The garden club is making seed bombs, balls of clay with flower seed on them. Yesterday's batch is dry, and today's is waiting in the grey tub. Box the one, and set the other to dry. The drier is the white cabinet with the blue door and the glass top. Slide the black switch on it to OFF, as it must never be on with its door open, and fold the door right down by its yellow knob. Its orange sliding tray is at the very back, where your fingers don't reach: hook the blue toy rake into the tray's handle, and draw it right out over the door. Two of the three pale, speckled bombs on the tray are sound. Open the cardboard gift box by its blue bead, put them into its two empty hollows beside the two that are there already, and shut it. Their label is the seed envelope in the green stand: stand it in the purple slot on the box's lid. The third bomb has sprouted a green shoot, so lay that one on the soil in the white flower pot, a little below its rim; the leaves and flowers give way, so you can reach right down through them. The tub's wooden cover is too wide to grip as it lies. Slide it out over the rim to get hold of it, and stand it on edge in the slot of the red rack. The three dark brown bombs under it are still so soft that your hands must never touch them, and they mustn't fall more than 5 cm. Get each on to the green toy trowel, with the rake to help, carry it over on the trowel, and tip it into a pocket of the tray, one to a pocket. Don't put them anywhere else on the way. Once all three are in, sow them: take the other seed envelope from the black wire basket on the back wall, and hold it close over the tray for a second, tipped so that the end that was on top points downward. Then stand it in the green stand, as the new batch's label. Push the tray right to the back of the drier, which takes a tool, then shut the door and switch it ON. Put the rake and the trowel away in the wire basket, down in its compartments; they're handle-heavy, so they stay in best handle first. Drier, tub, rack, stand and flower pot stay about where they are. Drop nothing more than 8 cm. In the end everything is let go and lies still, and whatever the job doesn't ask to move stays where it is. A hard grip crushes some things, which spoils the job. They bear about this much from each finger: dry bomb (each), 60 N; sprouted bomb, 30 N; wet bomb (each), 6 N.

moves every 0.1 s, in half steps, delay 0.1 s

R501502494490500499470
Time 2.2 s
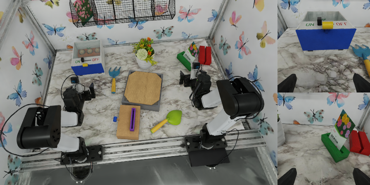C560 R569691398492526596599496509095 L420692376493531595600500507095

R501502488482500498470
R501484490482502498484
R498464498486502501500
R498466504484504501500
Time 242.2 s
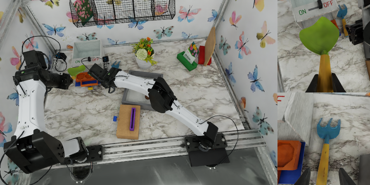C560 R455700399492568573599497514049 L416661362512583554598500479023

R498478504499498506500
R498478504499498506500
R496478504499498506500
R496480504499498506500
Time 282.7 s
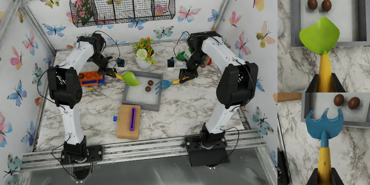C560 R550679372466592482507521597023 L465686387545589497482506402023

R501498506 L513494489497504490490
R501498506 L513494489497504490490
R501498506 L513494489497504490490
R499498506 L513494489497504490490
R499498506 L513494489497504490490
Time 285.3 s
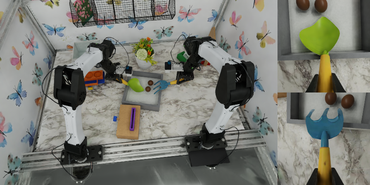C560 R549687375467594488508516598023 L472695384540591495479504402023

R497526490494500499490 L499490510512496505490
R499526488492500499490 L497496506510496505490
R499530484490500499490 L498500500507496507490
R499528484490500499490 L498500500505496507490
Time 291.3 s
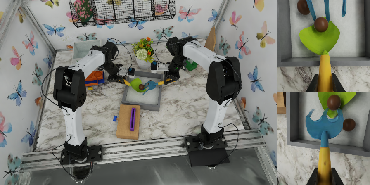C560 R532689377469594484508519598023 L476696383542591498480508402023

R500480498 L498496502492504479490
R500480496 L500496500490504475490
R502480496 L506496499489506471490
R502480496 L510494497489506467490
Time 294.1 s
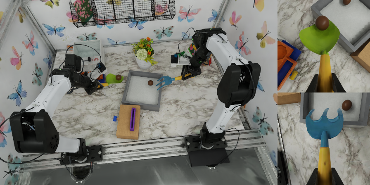C560 R553675374462591485508520598023 L448680366541583537565502424023

R499496490 L469470491509448493490
R499498490 L471472493509448495490
R501498492 L470474495509450495490
R501496492 L468474499511448495490
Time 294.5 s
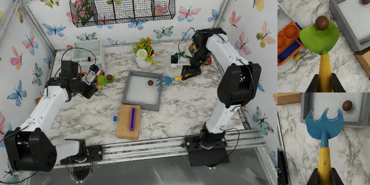C560 R553675374462591485508520598023 L441679361527584547583504445023

R501496492 L470478499511450495490
R501496494 L468480501511450495490
R501496494 L468480503511448495490
R501496494 L467482507512448497490
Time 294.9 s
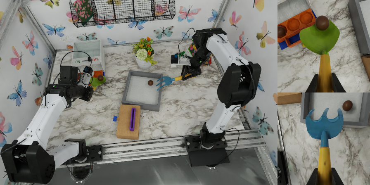C560 R553675374462591484507520598023 L435679358512585552595506468023

R501496494 L471482509512452497490
R501496494 L479482514513464495490
R501496494 L480480518513468495490
R501498494 L484480519513472495490
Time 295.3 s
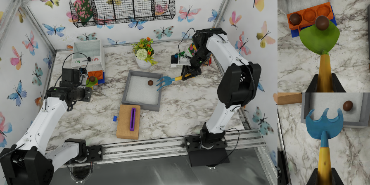C560 R553675374462591484507520598023 L430680356498585553599509490023

R500500496 L486480519513472495490
L488482517511476495490
L490486519509478495490
L492490523507478495490
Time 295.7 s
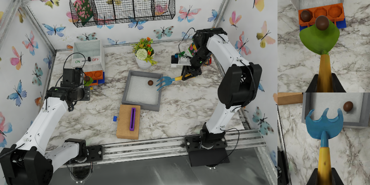C560 R553675373461591485507519598023 L427680356490584554599510504023

L498492522507486495490
L502486522509492495490
L506480521511496495490
L508480521511500495490
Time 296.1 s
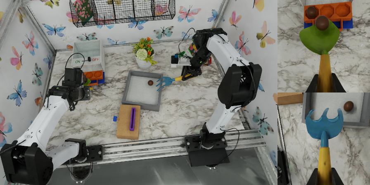C560 R553675373462591484507520598023 L426681356485584551599510512023

L508480521511500495490
L506480521511502495490
L508480521511502495490
L508480521511502495490
L508480521511502495490
L508480521511502495490
L508480521511502495490
L508480521511502495490
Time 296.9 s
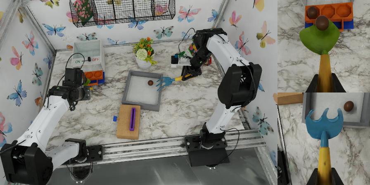C560 R553675373462591484507520598023 L426681356484584552599511513023

L508480519509502495490
L506484517507502495490
L507486513505502494490
L507486511504502496490
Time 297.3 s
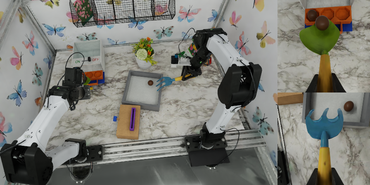C560 R553675373462591484507520598023 L426680358485583553599510513023

L507486511504502496490
L507486511504502496490
L505486511504502496490
L505486511504502496490
L505486511504502496490
L505486511504502496490
L505486511504502496490
L505488509
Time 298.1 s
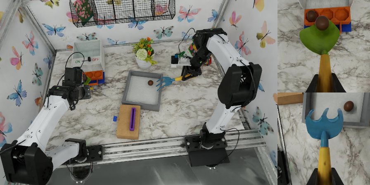C560 R553675373462591484507520598023 L427680358486583554599509512023

L503492506
hold
L502506500490500499490
L502512500482500500490
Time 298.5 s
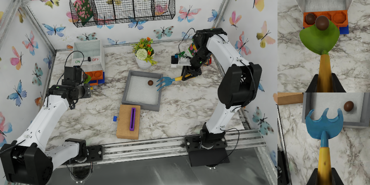C560 R553675373462591484507520598023 L427679359487582555599508512023

L502516502476500500490
L500520498474498500490
L498520496472498499490
L496520496472498499490
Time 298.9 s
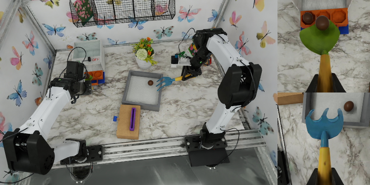C560 R553675373461591484507520598023 L428680362487587548599508511023

L495516489478498500490
L495514489482498500490
L495514489484498501490
L494512497484496501490
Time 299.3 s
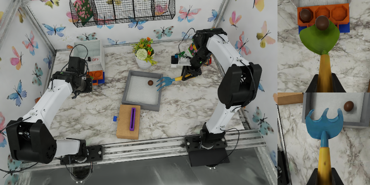C560 R553675373461591484507520598023 L428681364487590542599509510023

L494512499484496501490
L495510491486496499490
L493510485488498499490
L494510481490498499490
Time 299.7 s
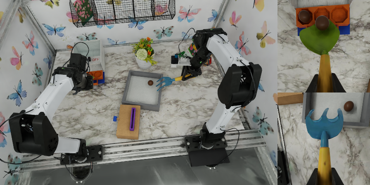C560 R553675373461591484507520598023 L428681367487591539599509511023

L494510481490498501490
L496510482492498501490
L496508482492498501490
L494508481492498501490
L496510482492498501490
L496508482492498501490
L496508482492498501490
L494508481492498501490
L494508481492498501490
L496510482492498501490
L496508484492498501490
L496510482492498501490
L496508482492498501490
L496508482492498501490
L496508484492498501490
L494508481492498501490
L496508482492498501490
L496510482492498501490
L494510481492498501490
L494508483492498501490
L496508482492500501490
L496508482492500501490
L496508482492500501490
L496510482492500501490
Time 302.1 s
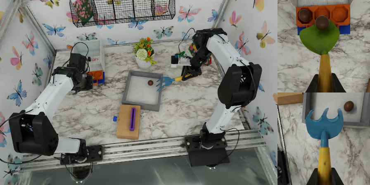C560 R553675373461591484507520598023 L428681366488591539599509511023

L496508484492500501490
L496508484492500501490
L495508486492500501490
L495508486494500501490
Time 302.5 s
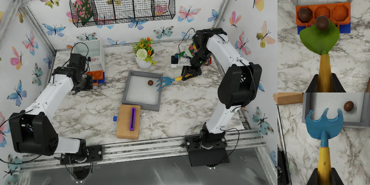C560 R553675373461591484507520598023 L428681366488592538599509511023

L495506487494500501490
L495506487494500501490
L495506487494500501490
L495506487494498501490
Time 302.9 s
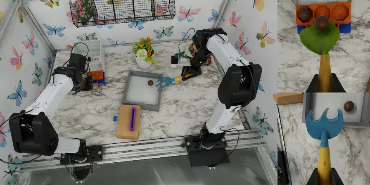C560 R553675373461591484507520598023 L428681366488592538599509511023

L495506487494498501490
L495506489
L495506491
L497504492
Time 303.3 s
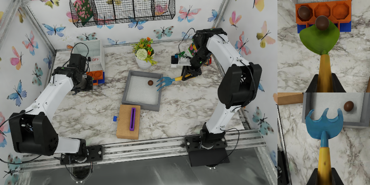C560 R553675373461591484507520598023 L428682365488592537599509511023

L497504492
L497506492
L497504492
L497504492
L497504492
L497504492
L497504492
L497504494
L497502492492498501490
L497500492488498501490
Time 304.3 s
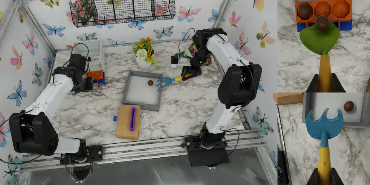C560 R553675373461591484507520598023 L428682364487593535599509511023

L496496496486498501490
L498494500488498501490
L498494500488498499490
L498496500488498499490
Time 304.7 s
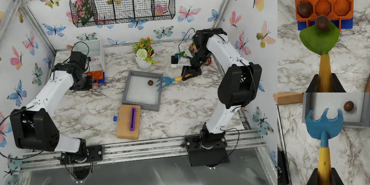C560 R553675373461591484507520598023 L428681365487594531599510511023

L498496500486498499490
L500496500486498499490
L500496500486498499490
L500496498486498499490
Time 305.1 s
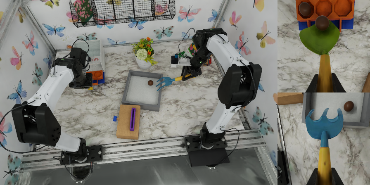C560 R553675373461591484507520598023 L428679366486596526599511511023

L500498498486498499490
L500498498486498497490
L500498498486498497490
L500498498484498497490
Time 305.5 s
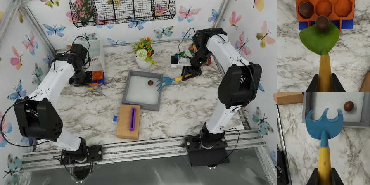C560 R553675373461591484507520598023 L428678367486597522599511511023

L502498498484500499490
L502498496484500499490
L502498498486500499490
L502500500488500499490
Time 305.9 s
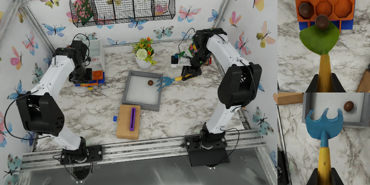C560 R553675373461591484507520598023 L428676369487598517599512511023

L502500502492498497490
L500504498492498497490
L500504496494500497490
L501506494494500499490
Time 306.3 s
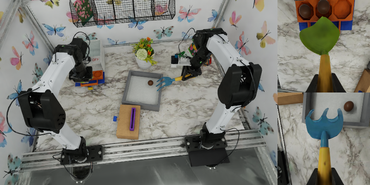C560 R553675373461591484507520598023 L428675370487598516599511511023

L501506494494500499490
L501506494494500499490
L501506494494500499490
L501506494494500499490
L501508494494500499490
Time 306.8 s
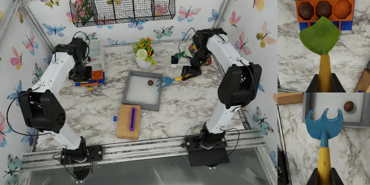C560 R553675373461591484507520598023 L428675370487598515599511511023

L500506496
L500504496
L500502496
hold
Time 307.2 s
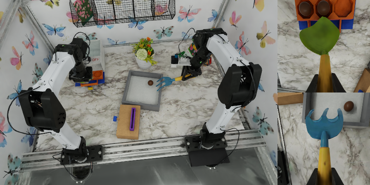C560 R553675373461591484507520598023 L428676370487598514599512511023

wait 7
R501502506 L505492492514506499490
R503504510500500498490 L509482485530514499490
R503506514 L532478481535540495490
R504506520 L553470489535562491490
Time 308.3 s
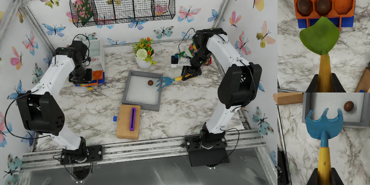C560 R553675373461591484507520598023 L428676367488598517599511509023

R506508525502500496490 L567476514529578489490
R506506527 L574494525521584490490
R506506527503500494490 L575504531515586491490
R507506529503500492490 L577504531515588491490
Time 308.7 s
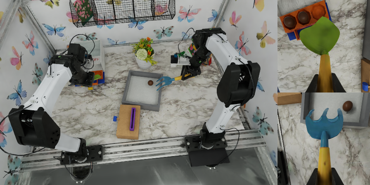C560 R552676375462591484507520598023 L435673366501595530597506478023

R509508529503500492490 L577508535515588489490
R512510525503500492490 L577508539517588490490
R512510525503500492490 L578506545517588488490
R512508527503500492490 L580502550519588488490
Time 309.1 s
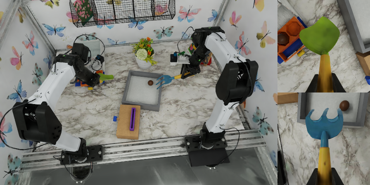C560 R553676377463591484507520598023 L444676369517595528582502443023

R511508529503500492490 L580502552521588486490
R511508529503500492490 L578506547519588486490
R514510527503500492490 L578508543518588484490
R514510525503500492490 L578512543518588484490
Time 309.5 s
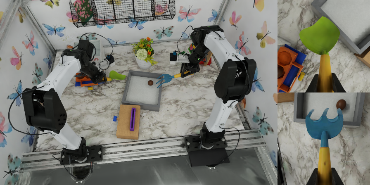C560 R553677380464592485507519598023 L453679377532592522555501416023

R514510525503500492490 L577514537514588483490
R514510527503500492490 L574518529511588485490
R513510529505500492490 L573520541509578485490
R513510529505500492490 L570522549507568487490
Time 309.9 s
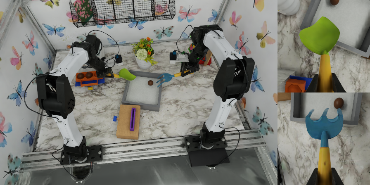C560 R553678382465592485507519598023 L462683386543590511519504402023

R512508523503500492490 L553512531505546488490
R510506519503500494490 L536504503503530490490
R511504515503500494490 L522494480499518490490
R509504513 L520490482499512490490
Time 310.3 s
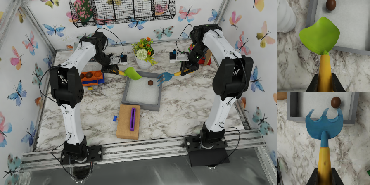C560 R554679384466593486507518598023 L467687393546589505499506400023

R509504513 L519490486499510492490
R509504513 L519490488501508492490
R509504513 L517490490501508492490
R509504513 L519490490501506492490
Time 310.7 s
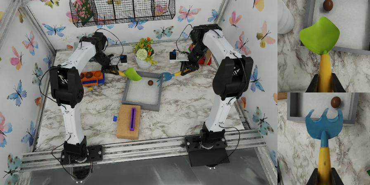C560 R554679384466593486507518598023 L468687392547588504497506400023

R509504511 L517490490499506492490
R507504507 L517490490499506492490
R504502502 L517490488499506492490
L519490490501506492490
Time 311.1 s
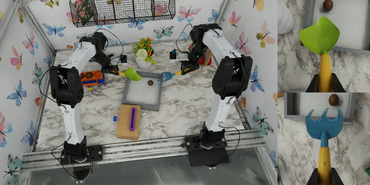C560 R555679385468594486508517598023 L468687392547588504497506400023

L519490490501506492490
L519490490501506492490
L517490490499506492490
L517490488499506492490
L515492489499506492490
L515492491501506494490
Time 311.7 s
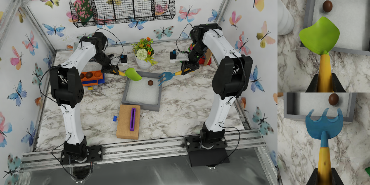C560 R555679385468594486508517598023 L468686392547588504496506400023

L513492491501506494490
L513492491501504494490
L513492491501504494490
L513492491501504494490
L513492489498504496490
L513492489498504496490
L513492491498504496490
L511492493501504494490
L511492493501504494490
L511492493501504494490
R493518509502502500490 L520506496503500506490
R484536517506504503490 L528518501507498515490
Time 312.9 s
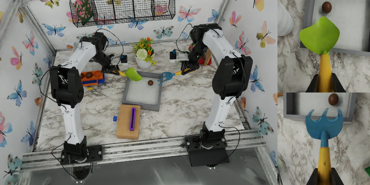C560 R555679385468594487508517598023 L469686392548588503496506400023

R485536515504504502490 L526520500507496515490
R486542505500504500490 L526524496507498515490
R482536500498504500490 L520522498505496511490
R482536494496504500490 L516518499505496509490
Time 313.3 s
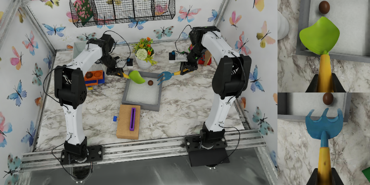C560 R554683388468594490509513599023 L474690391542591503493507400023

R485534491494504497490 L514514499506498505490
R487532491494504495490 L512514499
R487530491494502495490 L512514499
R487528489492502495490 L508512499
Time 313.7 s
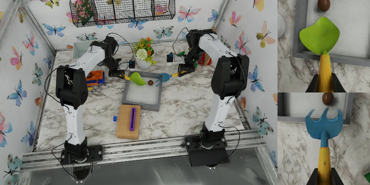C560 R552687388468594490509514599023 L475693390539592504494507400023

R489528487492502495490 L506512497502500500490
R489526485492502497490 L505514494
R491524485492502497490 L505510494
R493520487492502497490 L504508496
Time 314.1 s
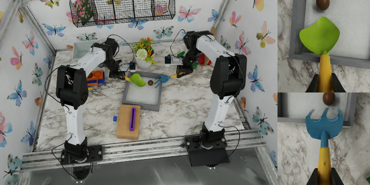C560 R550689387470595489509515599023 L476695390539592504494507400023

R495516489494502497490 L503506494
R497514488494502497490 L501506492
R497512488494502497490 L501504492
R497512488494502499490 L501504492
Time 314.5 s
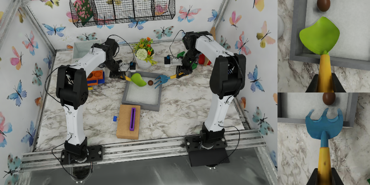C560 R550690387470595489509515598023 L476696390541591505494508400023

R497512488494502499490 L499504492
R497512488494502499490 L499504492
R497512486494502499490 L499504492
R497512486494502499490 L499504492
R497508490 L499504492
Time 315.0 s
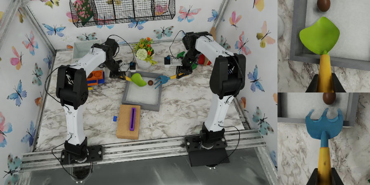C560 R550690387470595488510516598023 L476696390541591505494508401023

R497504494 L499504492
R495504493 L499504494
R495504493 L499504494
R497504494 L496504496
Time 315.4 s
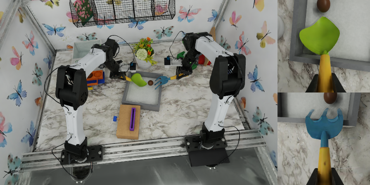C560 R550691386470595487510516598023 L477696390541591505494509401023

R497504494 L496504496
R497504494 L496504496
R497504494 L496504496
R497504494 L496504496
R497504494 L496504496
R496504496 L498504496
R498502496 L498502496
L498502496
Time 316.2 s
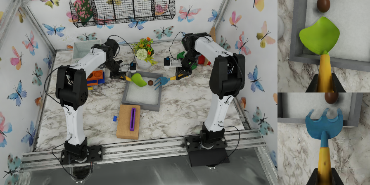C560 R550691386471595487510517598023 L477696390540591506494509401023

L498502498
L498504498
L498502498
R488500503501500506490 L502504498
R475500506501500510490 L506502499498500500490
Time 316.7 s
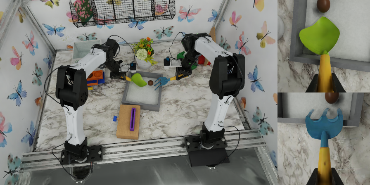C560 R550692386471595486510517598023 L477696390540591506494509401023

R469500505501502512490 L510504499
R466502503499502510490 L514504499496500498490
R468502501499502508490 L514504499
R468502499 L514504499
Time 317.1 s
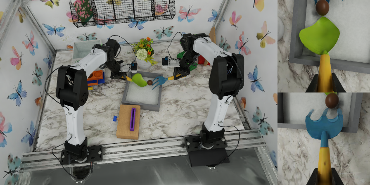C560 R546692386468594487510517598023 L478696390540591506494509401023

R470500499 L512506501
R468498501496502504490 L510506503
R470494501 L506506503
R471492505 L506506503
